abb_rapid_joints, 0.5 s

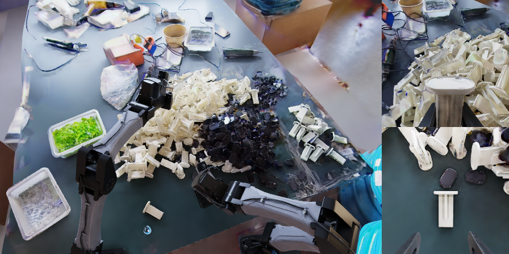R joints 55 71 41 -32 17 31, 198 -100 92, 48 21 -85, 35 -94 -3, 59. L joints -26 132 121 -20 -1 -2, 592 23 207, 78 -36 -52, -41 -91 1, 29. Camera -96 -35 944, 57 -3 -82, -8 -100 -2
T_ROB_R: MoveAbsJ [55.1,70.5,40.6,-31.6,16.6,30.9], vmax, fine, tool0;
T_ROB_R: g_MoveTo 59.0;
T_ROB_L: MoveAbsJ [-26.3,131.5,120.7,-19.7,-1.4,-2.1], vmax, fine, tool0;
T_ROB_L: g_MoveTo 29.4;

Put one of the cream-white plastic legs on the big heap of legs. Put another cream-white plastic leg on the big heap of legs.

T_ROB_R: MoveAbsJ [55.1,70.5,40.5,-31.6,16.6,30.9], vmax, fine, tool0;
T_ROB_R: g_MoveTo 60.2;
T_ROB_L: MoveAbsJ [-26.6,144.7,138.4,-26.1,-0.2,-1.0], vmax, fine, tool0;
T_ROB_L: g_MoveTo 9.4;
